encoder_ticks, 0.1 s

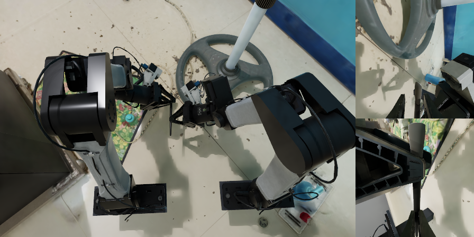R joints 22 109 32 18 -51 38, 241 53 172, 1 84 -55, -1 -55 -84, 7. L joints 3 121 56 -30 56 7, 307 62 167, 0 -83 -56, -2 -56 83, 27. Camera 52 53 846, 27 -2 -96, -4 -100 1
2298,3288,2412,2252,1472,2482,7,2079,3420,2686,1704,2685,2124,27

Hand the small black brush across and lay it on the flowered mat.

2298,3288,2412,2252,1472,2482,0,2077,3431,2673,1703,2700,2123,14
